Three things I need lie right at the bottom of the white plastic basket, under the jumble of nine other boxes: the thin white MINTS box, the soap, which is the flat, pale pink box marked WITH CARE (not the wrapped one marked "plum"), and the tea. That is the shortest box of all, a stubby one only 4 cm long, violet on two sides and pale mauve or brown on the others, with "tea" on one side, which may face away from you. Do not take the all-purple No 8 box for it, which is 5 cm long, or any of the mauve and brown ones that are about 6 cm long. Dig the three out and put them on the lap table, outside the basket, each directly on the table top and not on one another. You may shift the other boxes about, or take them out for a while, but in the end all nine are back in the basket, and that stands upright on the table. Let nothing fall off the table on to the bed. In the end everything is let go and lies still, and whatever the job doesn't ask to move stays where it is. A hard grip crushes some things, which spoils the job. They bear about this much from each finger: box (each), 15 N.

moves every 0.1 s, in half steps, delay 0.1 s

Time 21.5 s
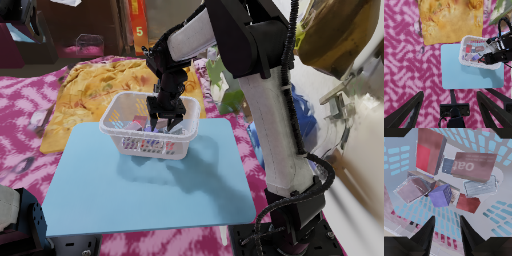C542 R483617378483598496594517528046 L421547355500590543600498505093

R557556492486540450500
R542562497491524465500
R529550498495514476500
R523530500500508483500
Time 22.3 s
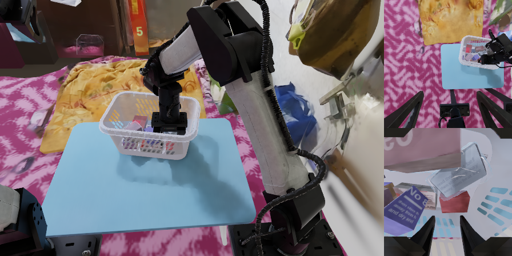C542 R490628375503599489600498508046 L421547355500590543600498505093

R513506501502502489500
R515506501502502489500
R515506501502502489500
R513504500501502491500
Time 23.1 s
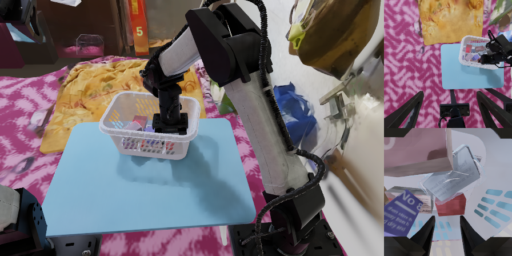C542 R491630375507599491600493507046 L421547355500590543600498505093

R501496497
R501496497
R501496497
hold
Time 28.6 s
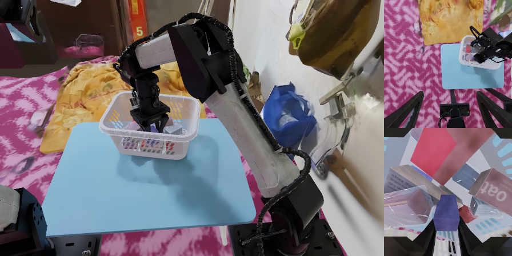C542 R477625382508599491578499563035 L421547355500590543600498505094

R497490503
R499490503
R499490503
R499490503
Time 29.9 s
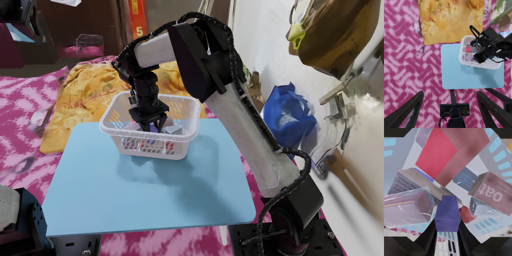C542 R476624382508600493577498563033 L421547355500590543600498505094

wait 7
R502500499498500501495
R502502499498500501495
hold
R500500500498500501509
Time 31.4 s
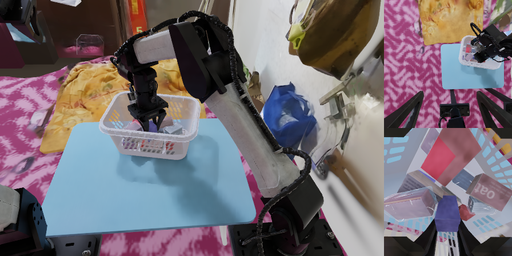C542 R475621384507600494578498563032 L421547355500590543600498505094

R521474488497514497500
R531470484497522497500
R549472476497542499500
R567482469497560497500
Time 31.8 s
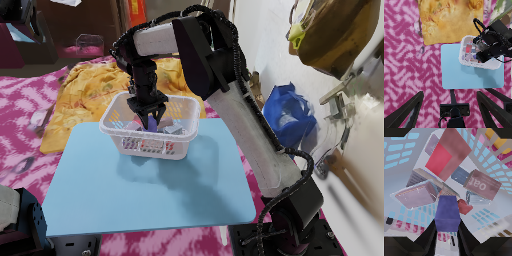C542 R476615382507600495581498559032 L421547355500590543600498505094

R578504469497578499500
R572520480503586501500
R548540491504576505500
R526552501505564507500
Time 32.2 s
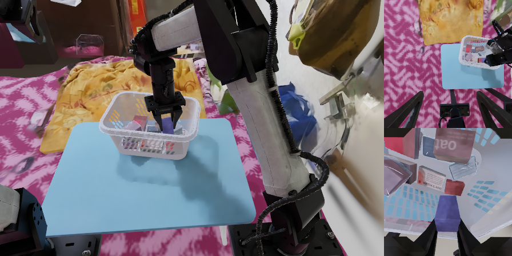C542 R490612374509599490596494528032 L421547355500590543600498505094

R505558507505542507500
R500560504505526507500
R498554501505516507500
R501552497502510506500
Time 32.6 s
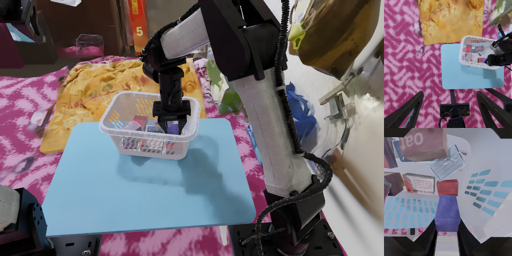C542 R493617373507599490599493509032 L421547355500590543600498505094

R500540500500506506500
R497530503500504506500
R496526501500504506500
R499526498
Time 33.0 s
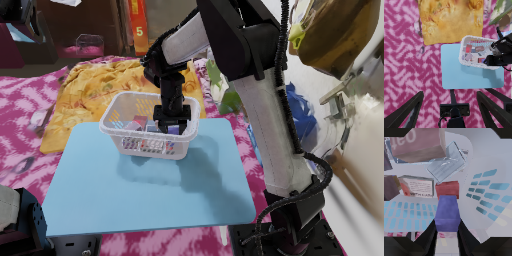C542 R492620373506599492600494507032 L421547355500590543600498505094

R501526497
R503524497
R502520499
R503514501
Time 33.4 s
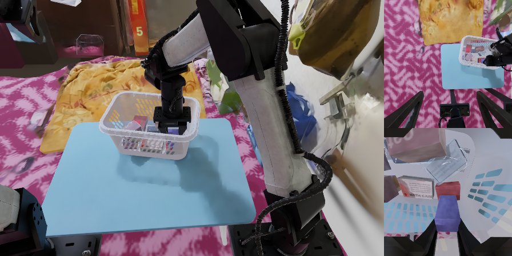C542 R492621372505600491600496506032 L421547355500590543600498505094

R500510500
R501510497
R502508495
R502506495
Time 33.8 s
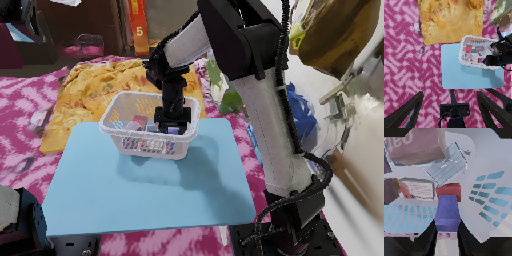C542 R492622373503600492600497505032 L421547355500590543600498505094

R502506495
R503506497
R503506497
R503506497
R503506497
R501504497
R501504497
R501504497
R501504497
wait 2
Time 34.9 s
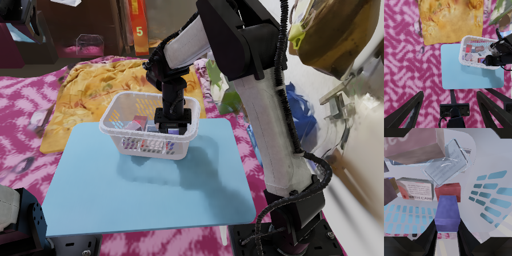C542 R492623373503600491600497505032 L421547355500590543600498505094

hold
hold
R500498500499500498514
R500498500500500500511
R499482503500500500505
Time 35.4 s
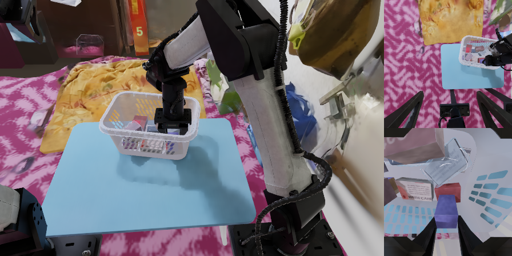C542 R493623373504600491600497505041 L421547355500590543600498505094

R496464508
R495440508502494499507
R492420512504490500508
R490416512513462506518
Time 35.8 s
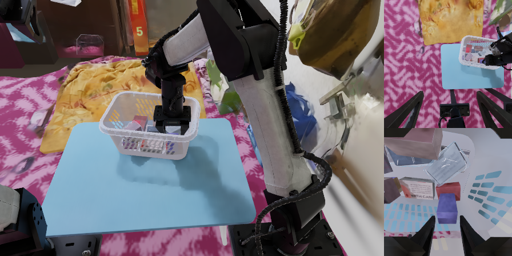C542 R492620373504599491600496505048 L421547355500590543600498505094

R488412513522434509513
R480420516530408517507
R475428518536392523500
R470444522538384529500
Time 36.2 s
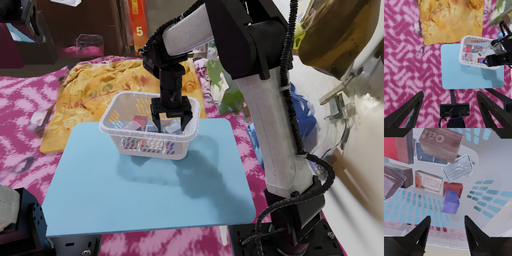C542 R491613375501600496595500531063 L421547355500590543600498505094

R464456530538382535500
R454456538535378543500
R446450539531376550500
R444454538527372556500
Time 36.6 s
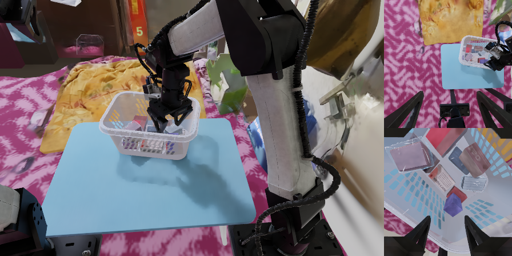C542 R489612377489599501566507575063 L421547355500590543600498505094

R440460533522368560500
R436488530519394551500
R436526522515422539500
R455532504509452524500
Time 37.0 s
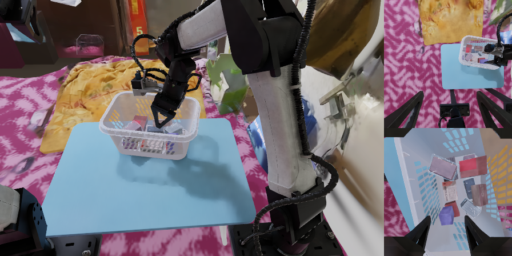C542 R483611384468594495517512598063 L421547355500590543600498505094

R466512506509470520500
R471488513513482519500
R473480514513488517500
R475480513510490516500
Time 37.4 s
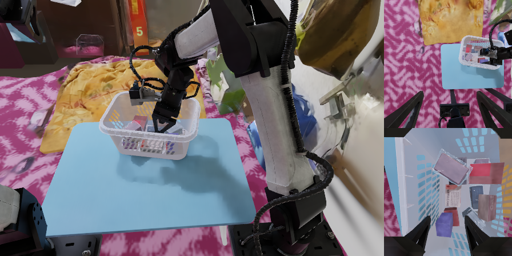C542 R481617383465593490505513599063 L421547355500590543600498505094

R478482510509492514500
R482482509509494512500
R486484507507496508500
R491486505504498505500
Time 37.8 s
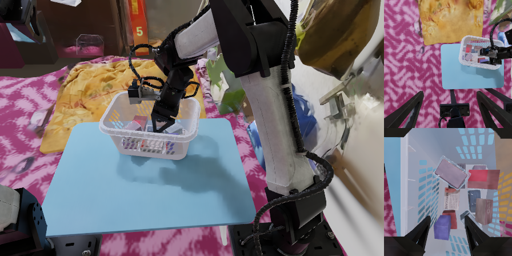C542 R479616384462592491501511599063 L421547355500590543600498505094

R496488501
R498490501
R498490501
R498490501
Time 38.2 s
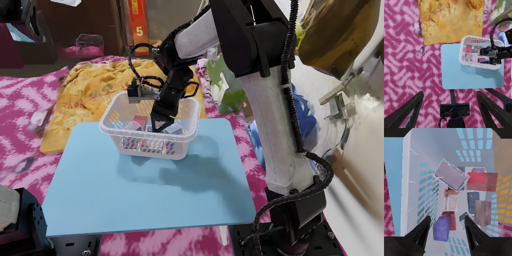C542 R478616384460591491500510599063 L421547355500590543600498505094

R500490500
R500490500
R501492502
R501496502
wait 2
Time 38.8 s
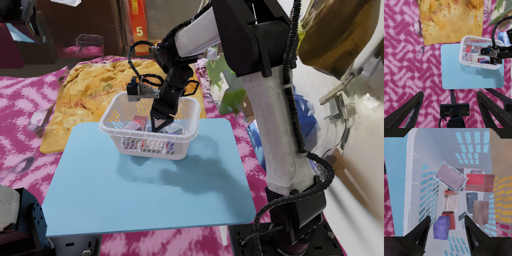C542 R478615384460591492500509600063 L421547355500590543600498505094

hold
R486526503500502496500
R470552507501502491500
R466578506501502491500
R469606507498504490500
R487616505496508489500
R498608505498508488500
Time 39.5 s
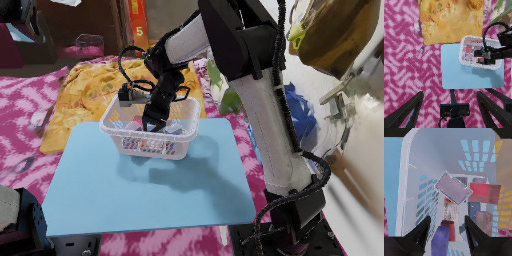C542 R471620384460591492497508600063 L421547355500590543600498505094

R502588506498508490500
R504580500499506492500
R510580492496506489500
R513582489494506489500
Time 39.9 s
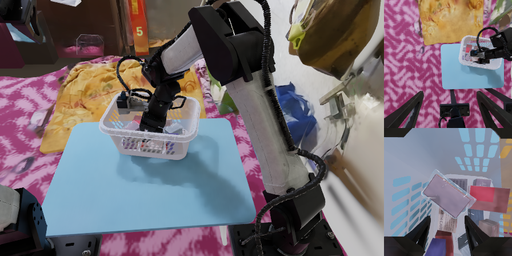C542 R469627385459591494498506600063 L421547355500590543600498505094

R516580486493506488500
R518578485493506488500
R521570488493506488500
R524564491493506488500
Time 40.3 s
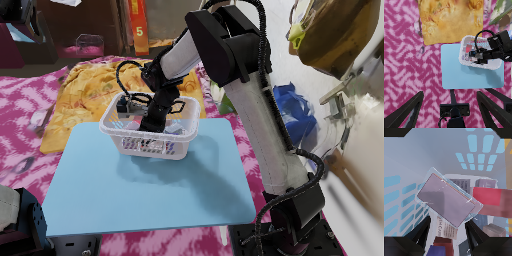C542 R468630385459591494499505600063 L421547355500590543600498505094

R524560491493506488495
R526560488491506486495
R526560488491506486495
R526560488491506486495
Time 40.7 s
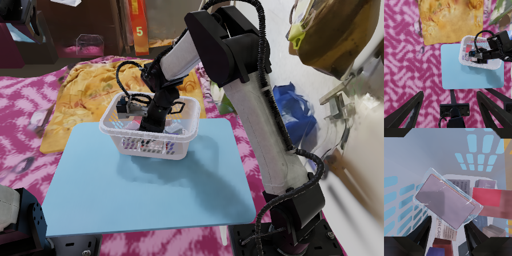C542 R468630385458591495499505600059 L421547355500590543600498505094

R526558488491506486495
R524550489491504488500
R516530492495504491500
R508512497
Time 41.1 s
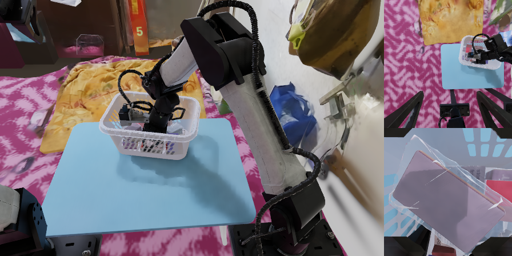C542 R470637383463593492500508600054 L421547355500590543600498505094

hold
hold
hold
hold
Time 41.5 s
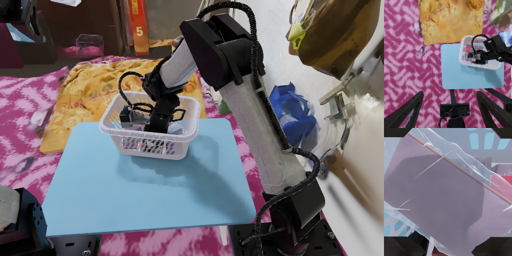C542 R471637383464593492501509600054 L421547355500590543600498505094

R500500500500498500495
R500500500500498500495
hold
hold
hold
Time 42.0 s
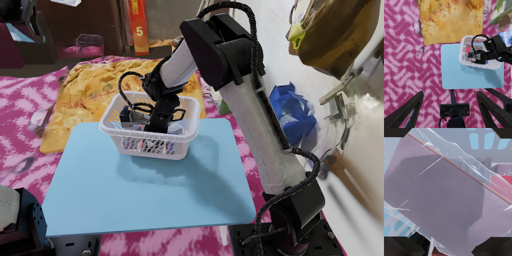C542 R471638383464593492501509600050 L421547355500590543600498505094

hold
hold
hold
R497498503
R497496503
R497496503
R497498503
R497496503
R497496503
R497496503
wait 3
